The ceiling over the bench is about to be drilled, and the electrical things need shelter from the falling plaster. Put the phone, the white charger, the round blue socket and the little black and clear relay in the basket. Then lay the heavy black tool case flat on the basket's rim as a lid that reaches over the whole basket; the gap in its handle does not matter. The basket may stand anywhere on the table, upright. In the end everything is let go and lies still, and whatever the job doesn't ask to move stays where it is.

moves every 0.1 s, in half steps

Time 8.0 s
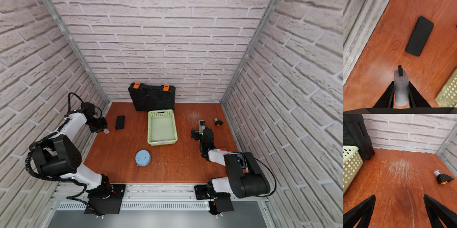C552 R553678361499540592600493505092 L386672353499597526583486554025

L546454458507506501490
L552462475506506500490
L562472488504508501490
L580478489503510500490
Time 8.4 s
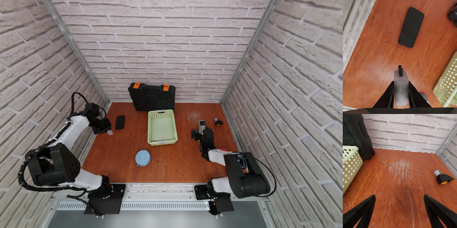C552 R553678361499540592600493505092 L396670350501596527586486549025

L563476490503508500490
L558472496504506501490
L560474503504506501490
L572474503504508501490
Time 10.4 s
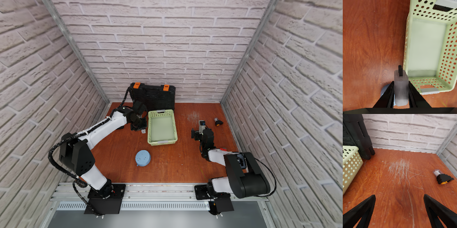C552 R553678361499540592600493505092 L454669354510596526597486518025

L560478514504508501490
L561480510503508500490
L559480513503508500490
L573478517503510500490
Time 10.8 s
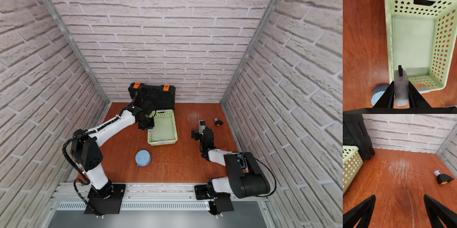C552 R553678361499540592600493505092 L466669355511596525598485511025

L557482514503508500490
L561486507501508501490
L561488504501508501490
L576488509503510500490
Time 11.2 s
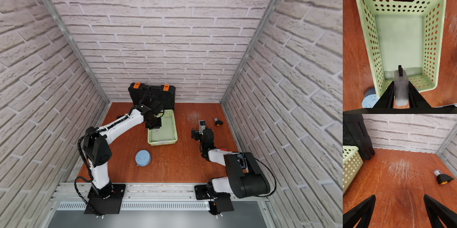C552 R553678361499540592600493505092 L478669356513596525599485505025

L558488504503508500490
L554492500501508501490
L547494499501506501490
L548494503503506500490
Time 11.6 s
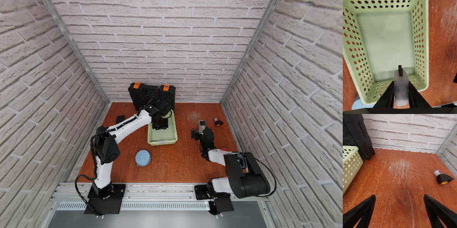C552 R553678361499540592600493505092 L489671355515596524599485499025

L544498499501506501490
L530494500
L524490503503502500490
L517488505
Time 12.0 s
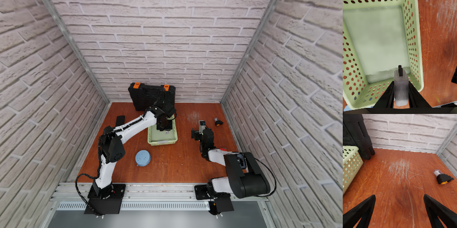C552 R553678361499540592600493505092 L494673354515596523599486496025

L517488505503502500490
L517488505
L516490503
L514490502503502500490
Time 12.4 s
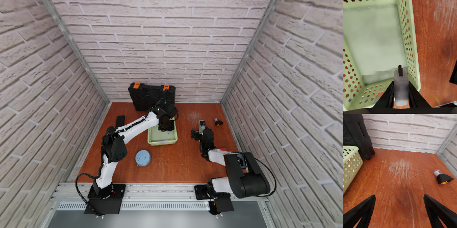C552 R553678361499540592600493505092 L498674354516596523599485494025

L513490504
L512486505
L508484510
L503484508
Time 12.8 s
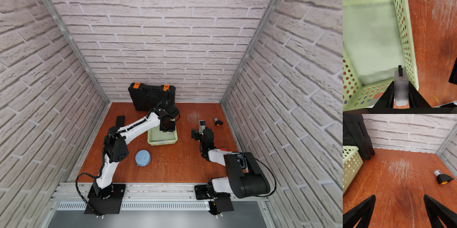C552 R553678361499540592600493505092 L499674353516596523599485493025

L499484507
L498484509
L499484507
L499486507
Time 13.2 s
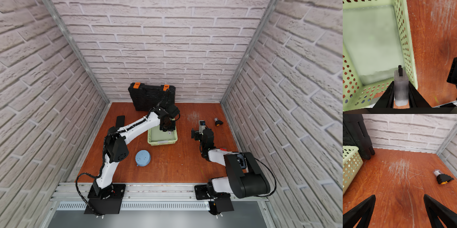C552 R553678361499540592600493505092 L500673354516596523599485493025

L496492504
L496500502
hold
hold
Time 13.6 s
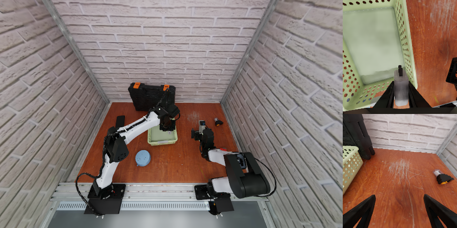C552 R553678361499540592600493505092 L499672354516596524599485493025

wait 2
L500518503
L500536503
L500560500
L500576500
L504552504
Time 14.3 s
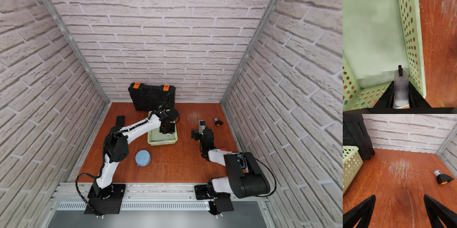C552 R553678361499540592600493505092 L498680353513597522599488494025

L510540509505502494490
L512536511505502494490
L509544505
L506542503
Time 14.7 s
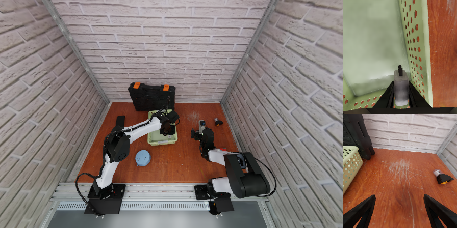C552 R553678361499540592600493505092 L499686353515596523599487493025

L506540503
L503534503
L503530503
L503524503
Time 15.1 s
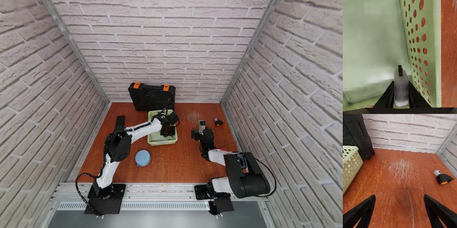C552 R553678361499540592600493505092 L499691354515596523599486493025

L503524500
L501526499
L500530497
L499526499
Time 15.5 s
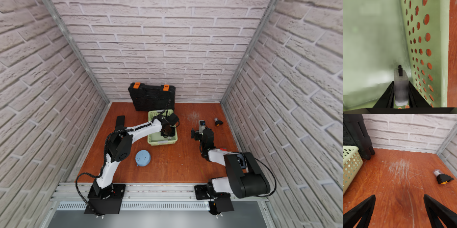C552 R553678361499540592600493505092 L500693354515596524599486493025

L499520499
L500514497
L500510497
L500510497
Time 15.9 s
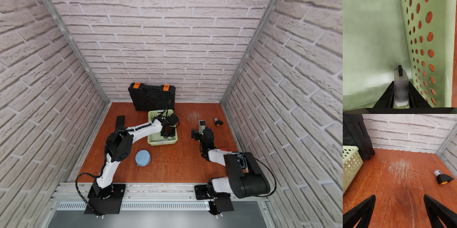C552 R553678361499540592600493505092 L500694354516596524599486493025

L499512499
L499510499
L500506497
hold
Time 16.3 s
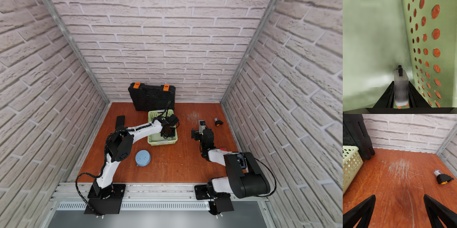C552 R553678361499540592600493505092 L499695354515596524599486493025

hold
hold
hold
L500500500500502500516
L500500500500502500516
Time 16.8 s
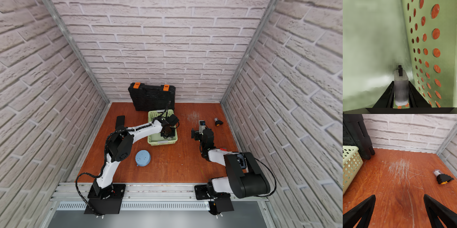C552 R553678361499540592600493505092 L500695354516596524599486493026

L500500500500500500514
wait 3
L498470496
L495440493
L497396494
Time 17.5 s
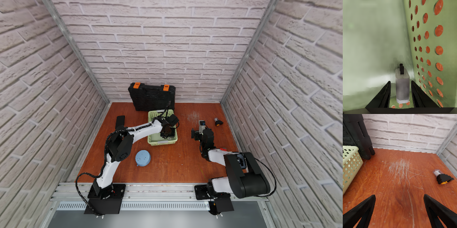C552 R553678361499540592600493505092 L499695353514596523599487492040

L500352500
L481338480504500496500
L449348452
L423390428
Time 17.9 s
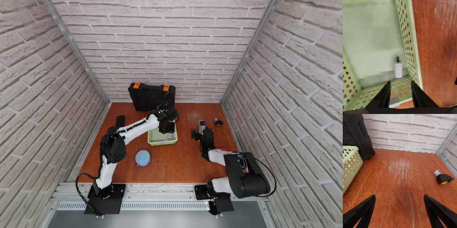C552 R553678361499540592600493505092 L497675351516596524599485492040

L417422422
L424452426
L448468450
L446470467501498499500
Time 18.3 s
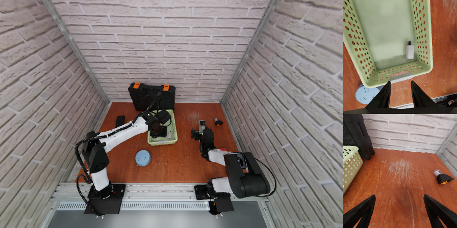C552 R553678361499540592600493505092 L485670341514597522599488493040

L437468478504496496500
L419470473
L440464486505496494500
L444466511505496494500
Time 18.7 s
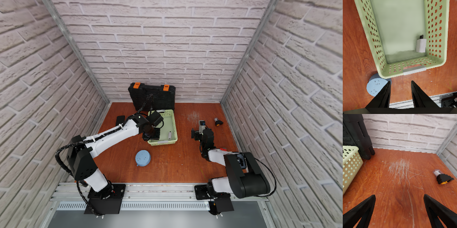C552 R553678361499540592600493505092 L474669336512597522599489495040

L442480526504498496500
L424494531501496499500
L439490523
L448482528504500496500
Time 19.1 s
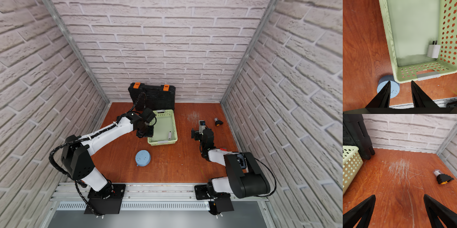C552 R553678361499540592600493505092 L463671341509598520600491499040

L448482534505502494500
L436488542504500496500
L446488533
L449488532504500498500
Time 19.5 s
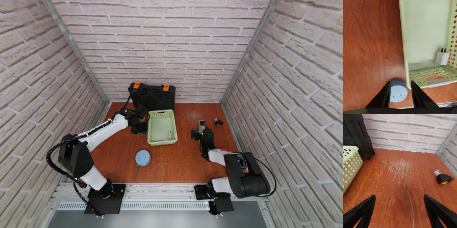C552 R553678361499540592600493505092 L454672347508597521600491502040

L448494534503502500500
L436498542501500499500
L448500537
L450504538500500500500
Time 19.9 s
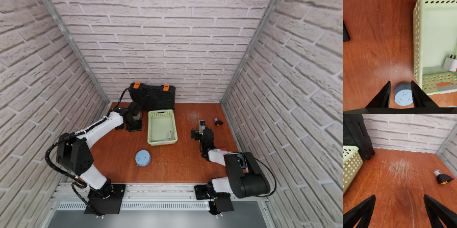C552 R553678361499540592600493505092 L443673352507598520600492505040

L451502542501500501500
L442502553
L450494547
L450492547504500498500
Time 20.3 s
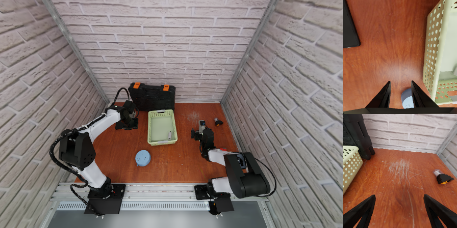C552 R553678361499540592600493505092 L434676358504598518600494507040

L450492549504500498500
L438496557503498500500
L448496542
L448498540501498501500
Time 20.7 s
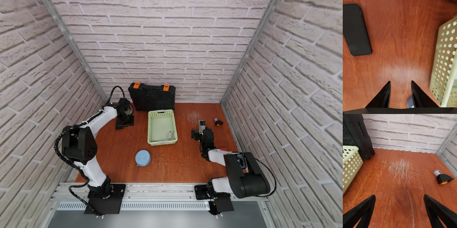C552 R553678361499540592600493505092 L425678365503598518599495510040

L447496541501500501500
L436498550501498501500
L444498538
L445500534499498501500
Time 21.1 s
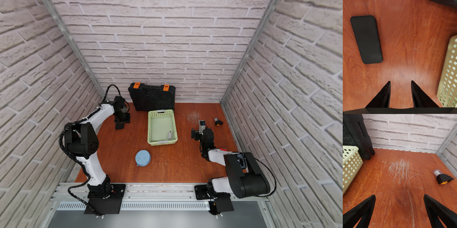C552 R553678361499540592600492505092 L415680372501598519599497512040

L445498537497500500500
L433500547499498501500
L442498534
L446502527496498502500
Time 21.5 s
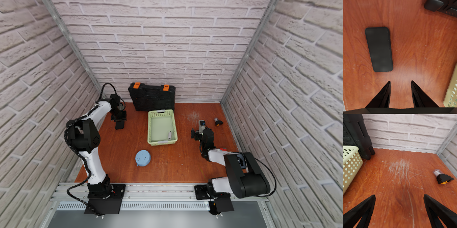C552 R553678361499540592600492505092 L406682378500598518599498514040

L453498525
L452498532499500501500
L450500525499498501500
L464498513
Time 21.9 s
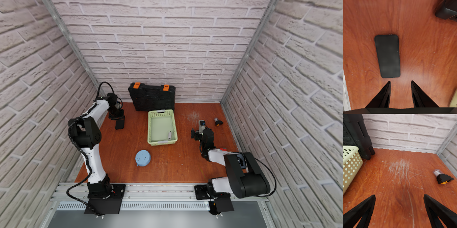C552 R553678361499540592600492505092 L399683383499598517599499515040

L472494513497498500500
L477492511
L475492513
L475496507499498501500
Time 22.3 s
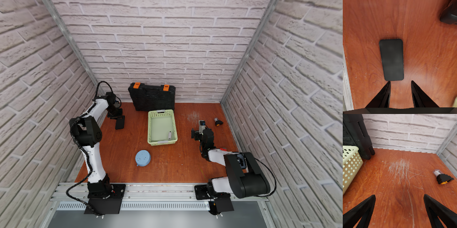C552 R553678361499540592600492505092 L396683385498598517599499515040

L478496507
L479494508
L478494510499498501500
L479494508
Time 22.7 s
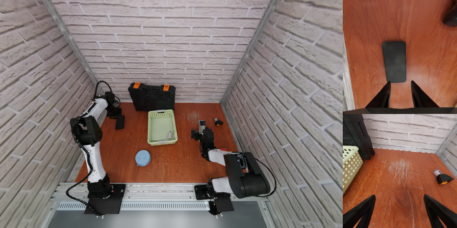C552 R553678361499540592600492505092 L394684387498599517599499516040

L483494504
L487492499
L490490499
L490490499
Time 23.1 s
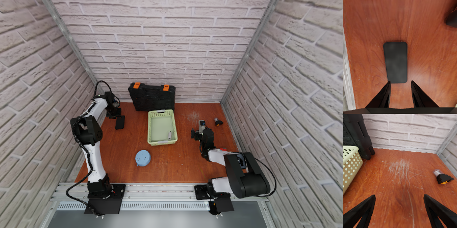C552 R553678361499540592600492505092 L393684387498599516599499516040

L492490500
L490494499
L493498499
hold
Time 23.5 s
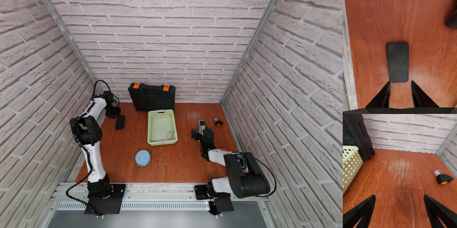C552 R553678361499540592600492505092 L392683387497599516599500517040

hold
hold
hold
hold
hold
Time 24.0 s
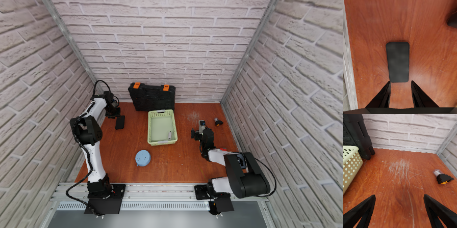C552 R553678361499540592600492505092 L391684387497599516599500517040

L501498501500500500540
L501498501500500500540
L501498501500500500533
L501502499500500500513
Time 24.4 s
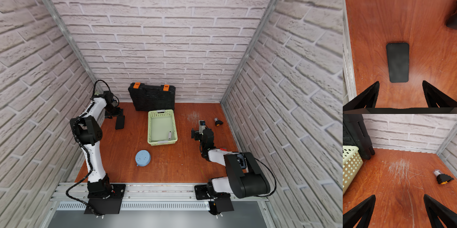C552 R553678361499540592600492505092 L391683387497599516599500517088

L501502499500500500507
hold
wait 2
L499522501
L494542503500498500500
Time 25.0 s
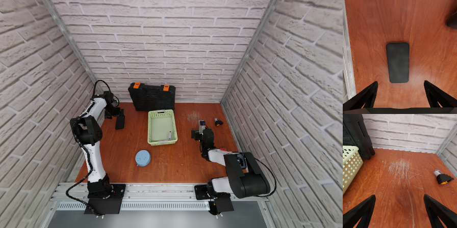C552 R553678361499540592600492505092 L391683387497599516599500517091

L492560506
L489566512
L489558515503496500500
L489550515
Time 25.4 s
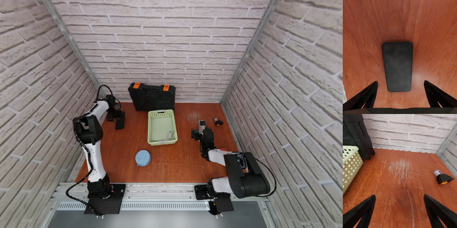C552 R553678361499540592600493505092 L391693387497599514599500517091

L491538513
L491532510
L492528509
L492524506
